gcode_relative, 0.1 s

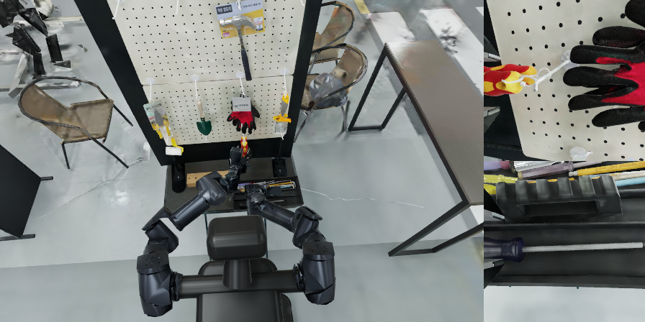R 502 -93 48, 21 0 -98, -98 0 -21, 40. L 621 -49 340, 93 -29 -25, -30 -95 -2, 48. Camera -159 -25 1448, 55 -1 -84, -6 -100 -3

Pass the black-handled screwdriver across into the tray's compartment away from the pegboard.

T1 G91 G1 X-0.5 Y0.0 Z3.0 A0.0 B0.0 C0.0 S48.3
T2 G91 G1 X5.0 Y-1.5 Z1.0 A0.0 B0.0 C0.0 S48.4
